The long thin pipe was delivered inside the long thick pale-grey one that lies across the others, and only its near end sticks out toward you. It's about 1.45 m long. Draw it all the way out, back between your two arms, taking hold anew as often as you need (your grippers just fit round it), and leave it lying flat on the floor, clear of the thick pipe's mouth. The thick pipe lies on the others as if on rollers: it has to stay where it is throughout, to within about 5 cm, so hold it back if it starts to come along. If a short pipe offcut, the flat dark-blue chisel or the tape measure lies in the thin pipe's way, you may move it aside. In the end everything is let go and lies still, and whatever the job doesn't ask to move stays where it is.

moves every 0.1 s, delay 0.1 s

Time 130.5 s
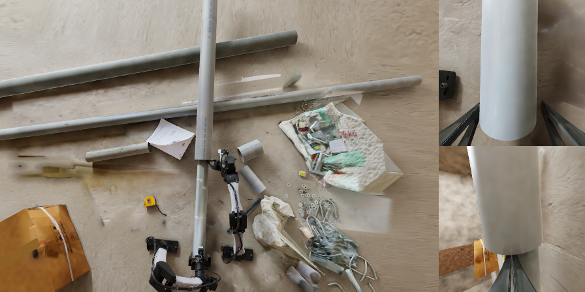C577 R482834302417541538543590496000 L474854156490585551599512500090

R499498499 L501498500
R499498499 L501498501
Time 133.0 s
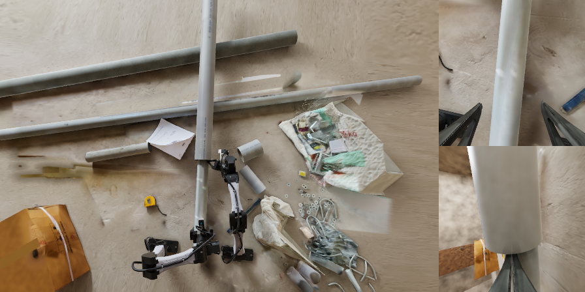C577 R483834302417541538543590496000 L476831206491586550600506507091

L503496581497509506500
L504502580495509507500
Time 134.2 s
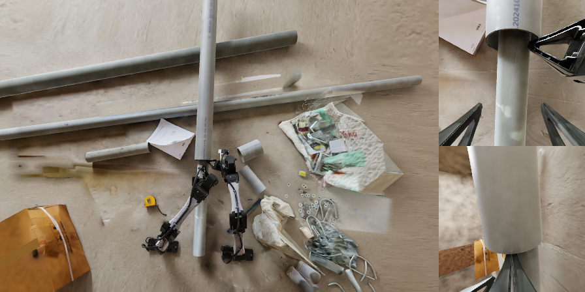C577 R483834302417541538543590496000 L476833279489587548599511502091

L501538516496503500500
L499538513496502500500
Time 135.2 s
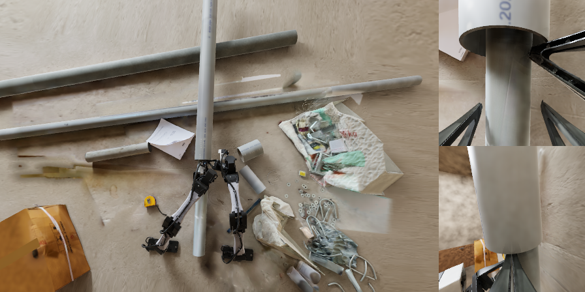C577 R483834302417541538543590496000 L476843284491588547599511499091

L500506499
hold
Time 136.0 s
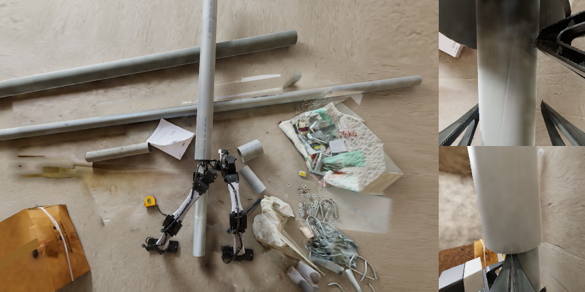C577 R483834302417541538543590496000 L476844283491589545599511499091

L501498501
hold
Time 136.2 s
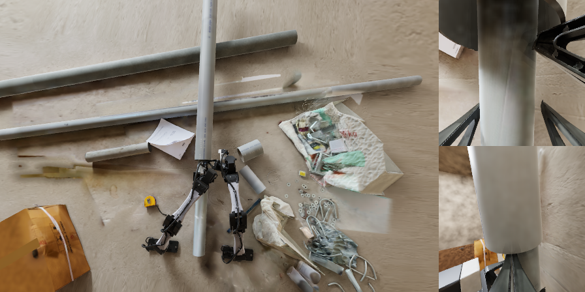C577 R483834302417541538543590496000 L476844284491589545599511499091

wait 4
L500500501501500500460
L500500500501500500460
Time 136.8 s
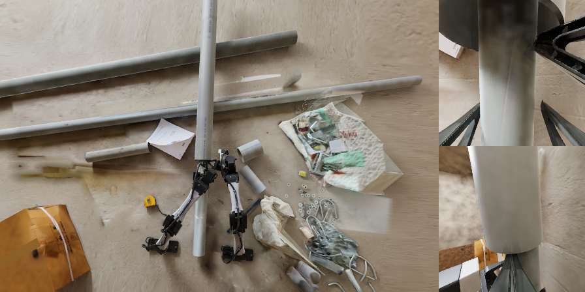C577 R483833302417541538543590496000 L475844284488588546599513500077

L504500500500501498460
L505501499500501498460
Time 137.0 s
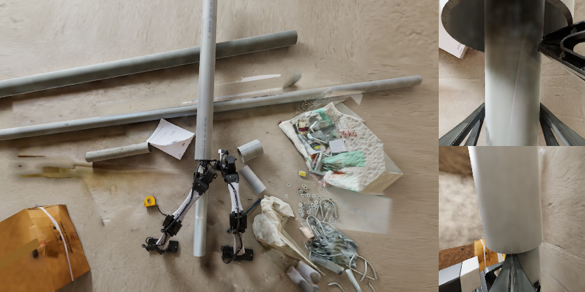C577 R483833302417541538543590496000 L475844284488588546599513500077

L504501500500501498460
L503494491500499498490
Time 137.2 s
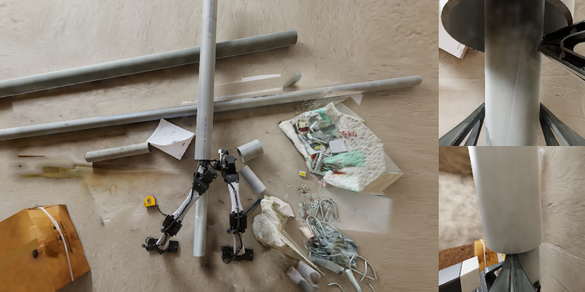C577 R483833302417541538543590496000 L475844284488588546599513500077

L502487481500498497490
L499488461500497497490
L498489440500496497490
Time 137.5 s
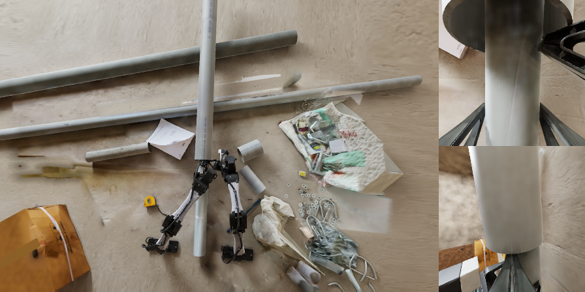C577 R483833302417541538543590496000 L475844283490587548599511500077

L498490421499496498490
L497491415498496499490
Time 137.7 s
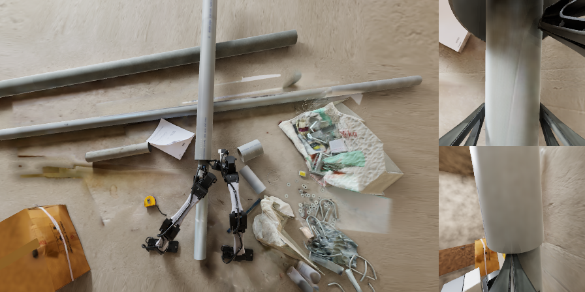C577 R483833302417541538543590497000 L475845272490588547599511500077

R501502500 L496490418499495498490
R501503499 L494491422500495497490
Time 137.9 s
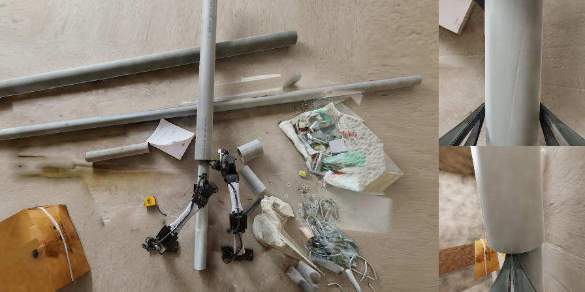C577 R483833302417541538543590497000 L476845259490589545599511500077

R501503499 L492491423501494497490
R501503499 L491491423501494498490
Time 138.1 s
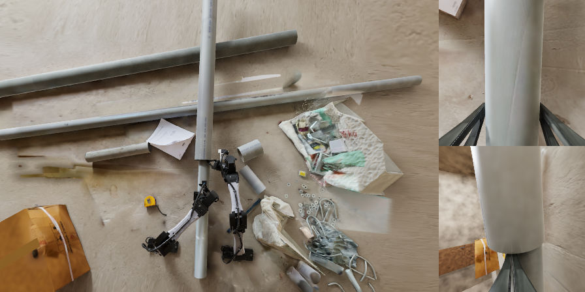C577 R483833302417540538543590497000 L476845247491589545600510501077

R500503499 L491490424502493498490
R500503499 L490490424502493497490
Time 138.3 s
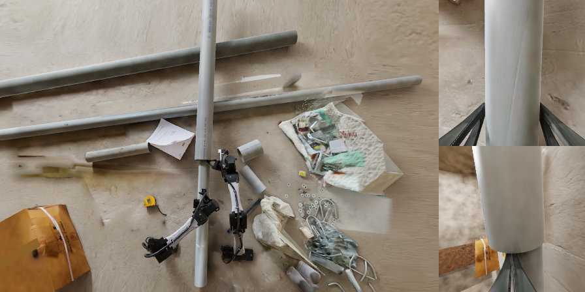C577 R483832302416540538542591497000 L477846238491589546599510501077

R501504499 L489489425502492496490
R502504500 L489489427502492496490
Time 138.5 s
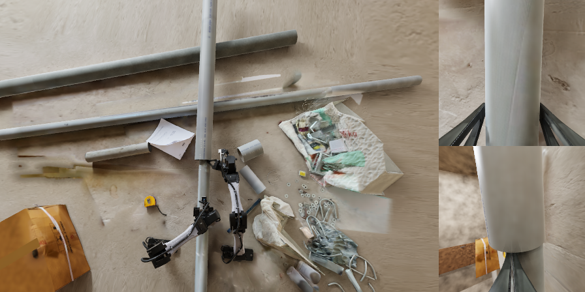C577 R483832302416540538542591498000 L477846226490589545599510501077

R501505500 L489489429503492496490
R501505500 L489489432503491495490
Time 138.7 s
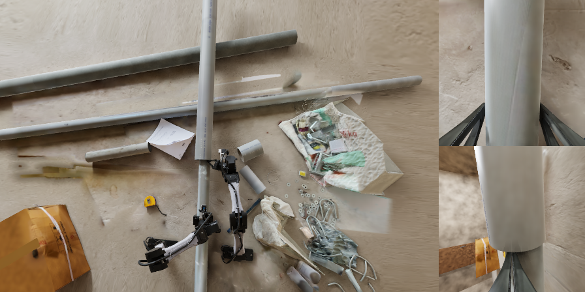C577 R483832302416540538542591498000 L477846210490589544599511501077

R501505500 L488489433503491494490
R501505500 L489489434503491494490
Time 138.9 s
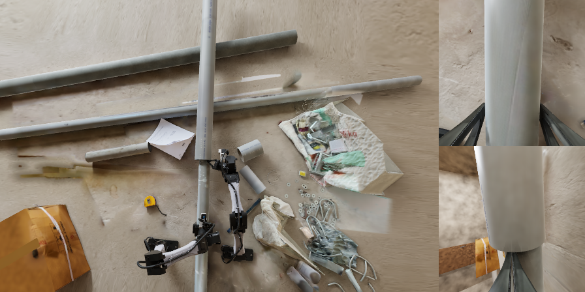C577 R483832302416540538542591498000 L477847198489589544599512501077

R501505500 L489488435504492494490
R501504500 L490488437504492494490
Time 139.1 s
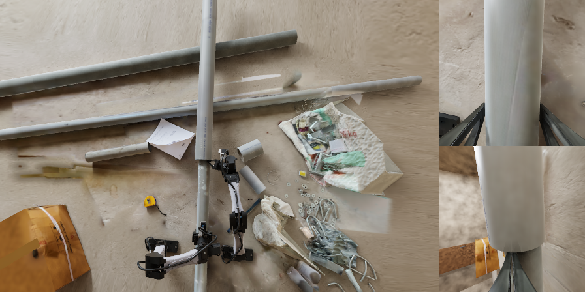C577 R483832302416540538542591498000 L476847185489589544599512501077

R501504499 L492488439504493495490
R501504500 L494489442505494495490
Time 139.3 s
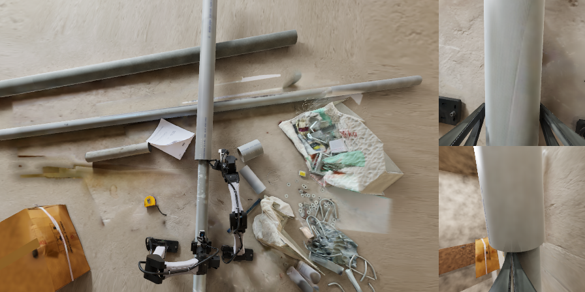C577 R483832302416540538542591498000 L474848172488590543599513500077

R501504499 L499487445505497496490
R500503499 L502487446504500496490
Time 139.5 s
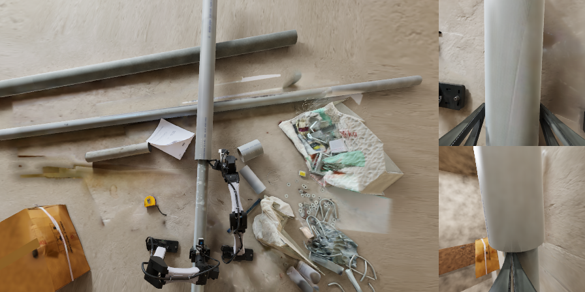C577 R483832302417540538542591497000 L473848162487589544599514500077

R500503499 L503496464503500496490
L504503482503500496490
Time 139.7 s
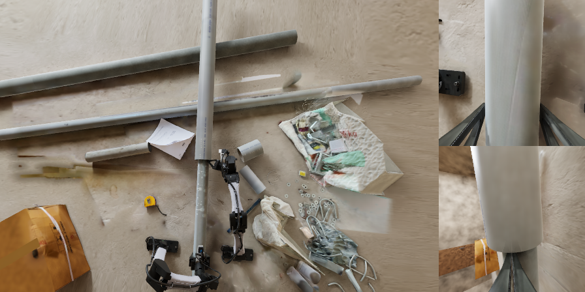C577 R483833302417541538543590497000 L473848155487589544599514500077

L503502497503500497490
L502501499503500499490
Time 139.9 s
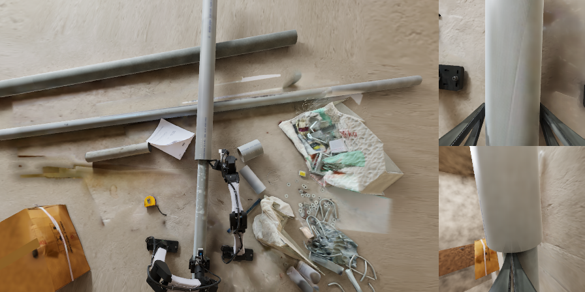C577 R483833302417541538543590496000 L473848153488588545599513500077

L501501499503500499515
L502501499502500499515
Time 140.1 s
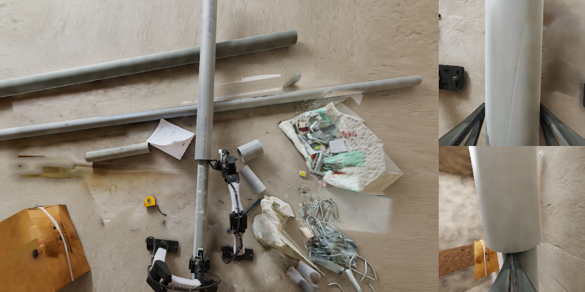C577 R483833302417541539543590496000 L473848153488588545599513500078

L502501499502500499513
L498497503
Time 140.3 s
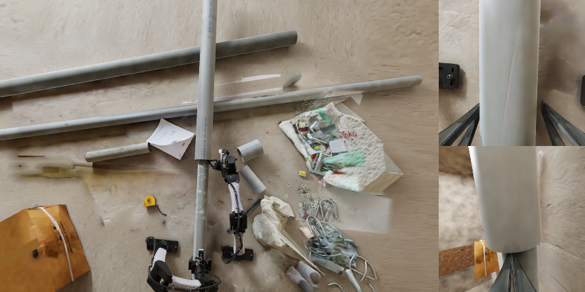C577 R483833302417541539543590496000 L474850152490589545599511500090

L499497503
L499497503
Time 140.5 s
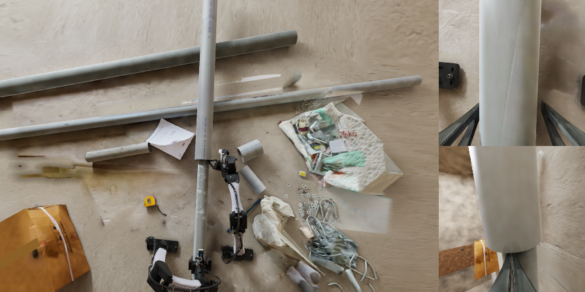C577 R483833302417541539543590496000 L474850152490589545599511500091

L499497503
L500498503
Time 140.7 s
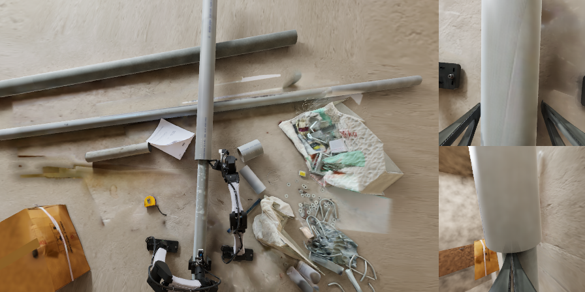C577 R484833302417541539543590496000 L474849152490588545599511500091

L500499502
hold
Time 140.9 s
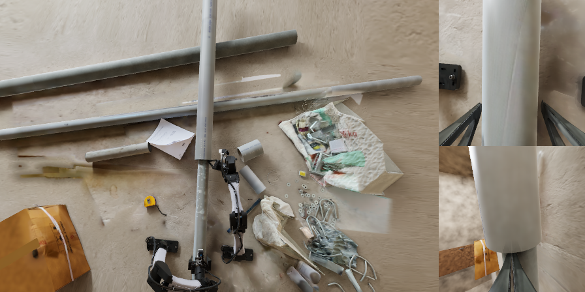C577 R484833302417541539543590496000 L474849153490588546599511500091

hold
hold
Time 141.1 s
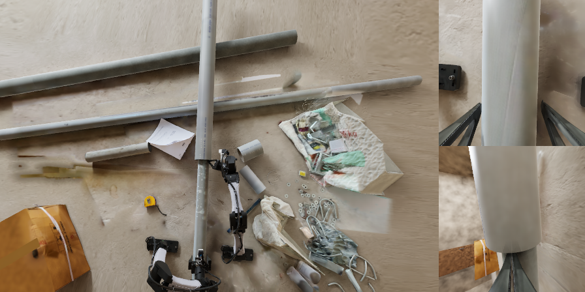C577 R484833302417541539543590496000 L474849153490588547599511500091

hold
L501490502
L502480504
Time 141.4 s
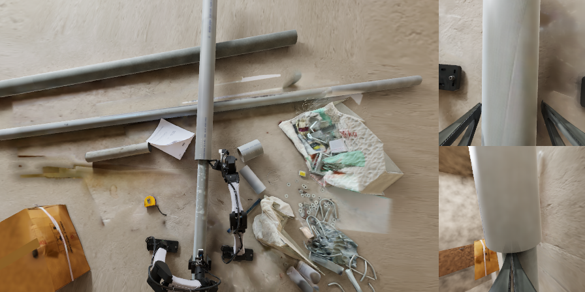C577 R484833302417541539543590496000 L473848153489587547599513500091

L506467515
L508459525
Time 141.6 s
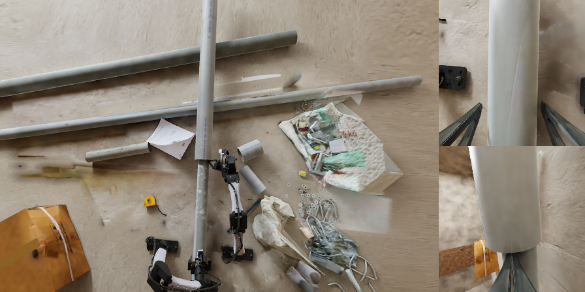C577 R484833302417541539543590496000 L473846153488587548599514500091

L510456548498501497500
L510457562498502496500
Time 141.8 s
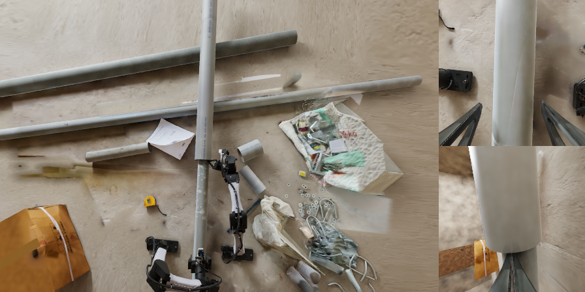C577 R484833302417541539543590496000 L475838160487587547599513502091

L507468575499504498500
L505477579500506499500
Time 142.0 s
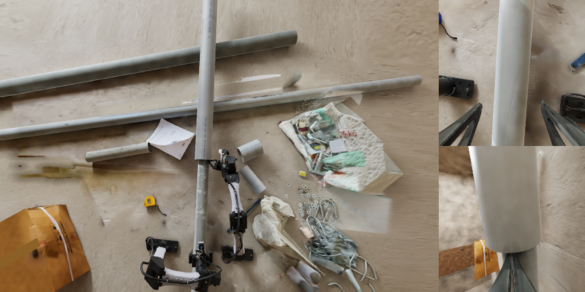C577 R484833302417541539543590496000 L476832172487588546599512506091

L504484581500507500500
L502488581501508502500
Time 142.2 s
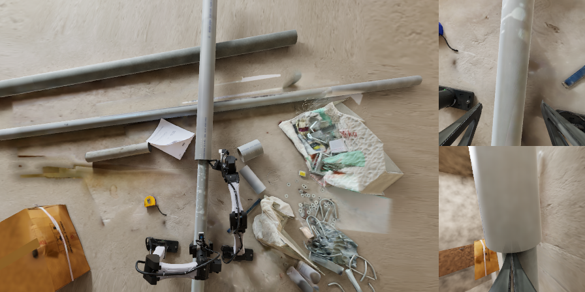C577 R484833302417541539543590496000 L477830186489589545599509507091

L500489581501509503500
L502488580501510503500
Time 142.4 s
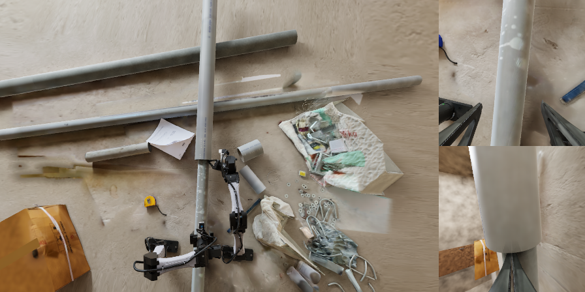C577 R484833302417541539543590496000 L476830200488588545599510507091

L503487580501510502500
L504491580500509504500
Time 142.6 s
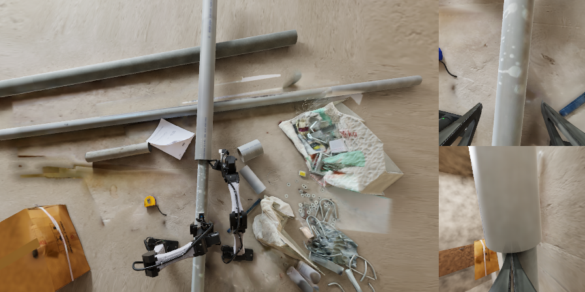C577 R484833302417541539543590496000 L477827210490588546599508507091

L503496579499509504500
L505497578498508503500
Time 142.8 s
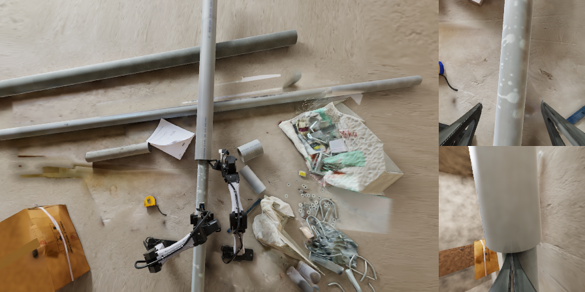C577 R484833302417541539543590496000 L477826224489588547599509506091

L504506571498508502500
L505514565498508501500
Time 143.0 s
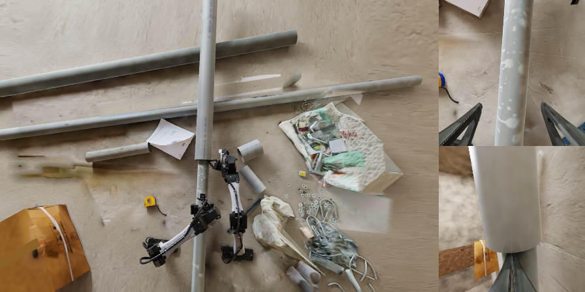C577 R484833302417541539543590496000 L477826241488587547599510506091

L502526549497507501500
L501531539498506501500
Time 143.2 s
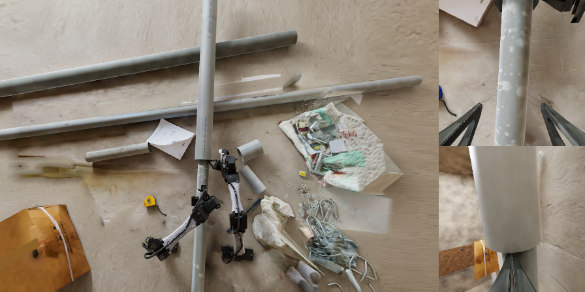C577 R484833302417541539543590496000 L477829249488587547599511504091

L501530526498505500500
L499528519498505500500
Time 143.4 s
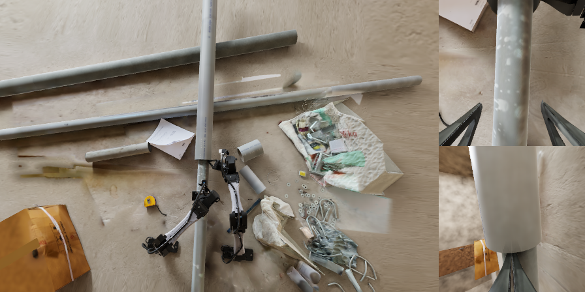C577 R484833302417541539543590496000 L477834256489587548599511502091

L497528513497504500500
L494531509496503501500
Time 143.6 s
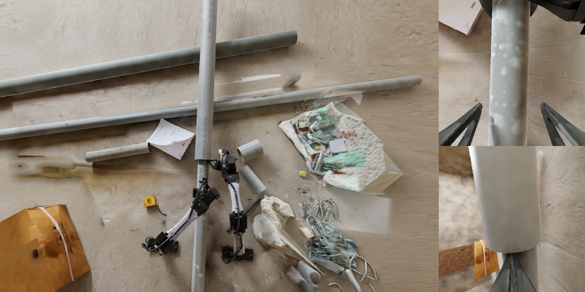C577 R484833302417541539543590496000 L478836260491587549600510501091

L494526504496502502500
L495519500496502502500
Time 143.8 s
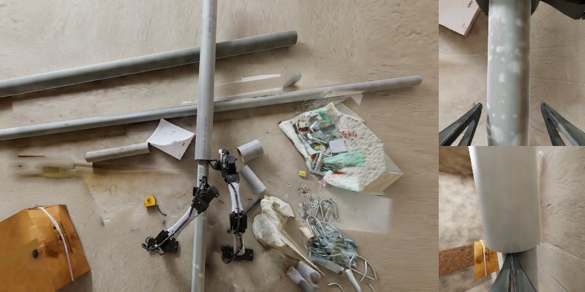C577 R484833302417541539543590496000 L477840261490587548599511500091

L496513499497501501500
L497512499497501500500
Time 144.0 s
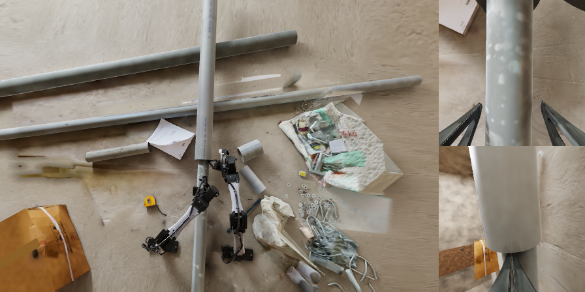C577 R484833302417541539543590496000 L477840261490587548599511500091

L497511499497501500500
L497511499497501500500
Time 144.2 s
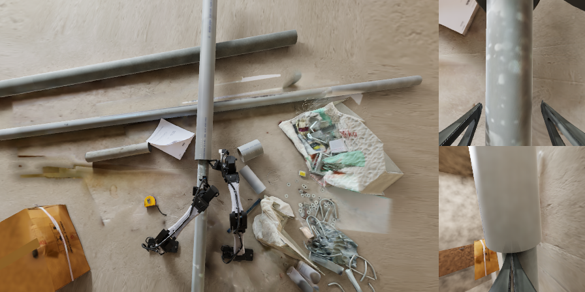C577 R484833302417541539543590496000 L477840261490587548599511500091

L497510498
L498507499
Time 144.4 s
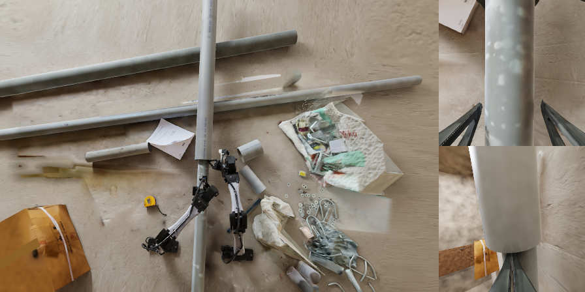C577 R484833302417541539543590496000 L476842261490588546599511499091

L499503500
hold
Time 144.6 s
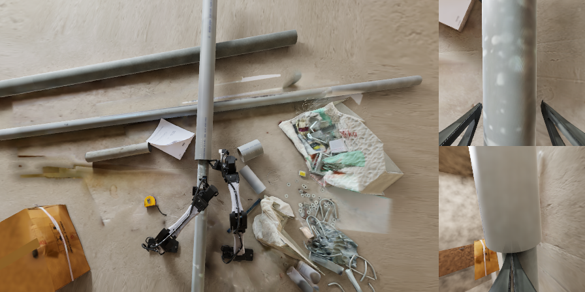C577 R484833302417541539543590496000 L476843260491589546599511499091

hold
hold
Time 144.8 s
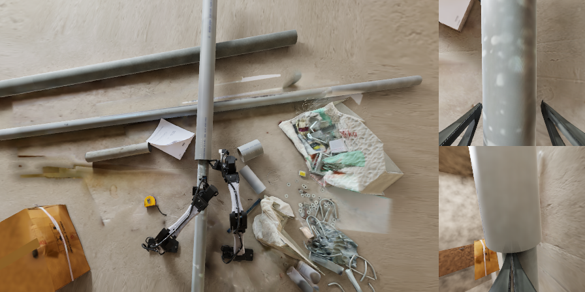C577 R483833302417541539543590496000 L476843260491589546599511499091

L498502500
L496503501
L496502500500500500460
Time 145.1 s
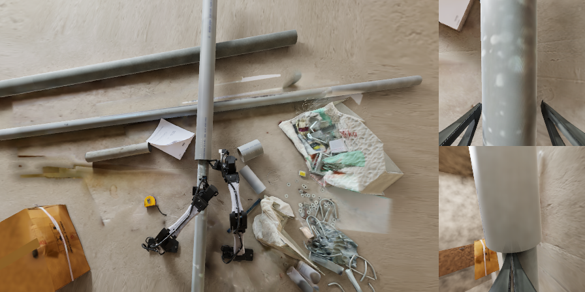C577 R483833302417541538543590496000 L476844260491589545599511499091

L497499500500500500460
L502497500500500499460
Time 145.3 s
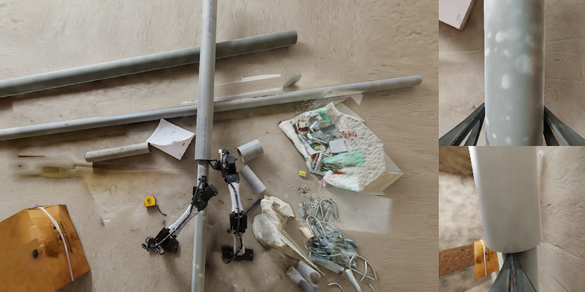C577 R483833302417541538543590496000 L475844261489588546599513499077

L502497499500501498460
L502497499500501498460
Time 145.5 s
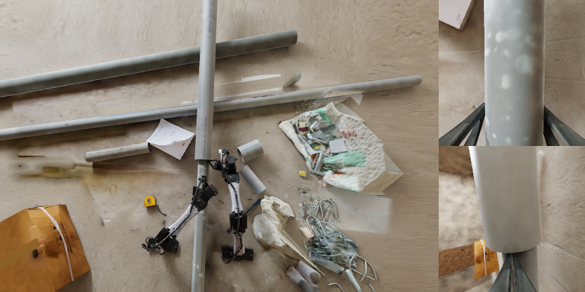C577 R483833302417541538543590496000 L475844261489588546599513499077

L502491491500498497490
L502484483501496496490
L501484462501496496490
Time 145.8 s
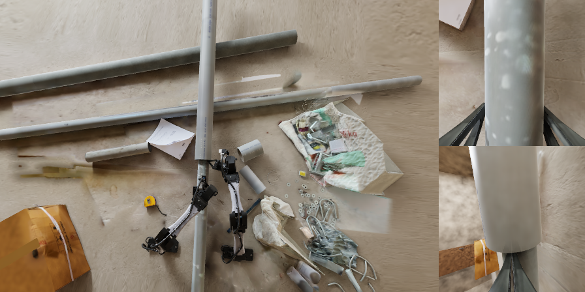C577 R483833302417541538543590496000 L474844261489588546599512499077

L499483445501494495490
L500484429501494495490
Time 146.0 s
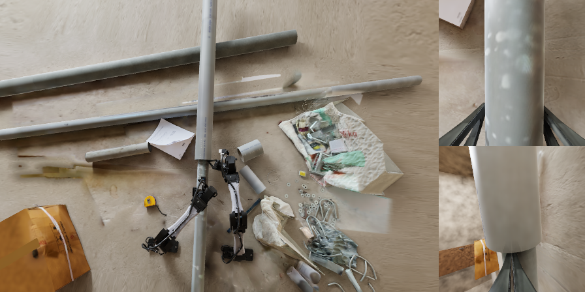C577 R483833302417541538543590496000 L474845254489588545599513499077

L501484426502493494490
L501484427503493493490
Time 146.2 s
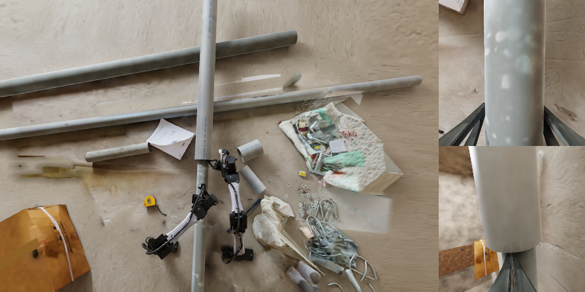C577 R483833302417541538543590496000 L474845242488589544599514500077

L500483429503492493490
L500483431504492492490
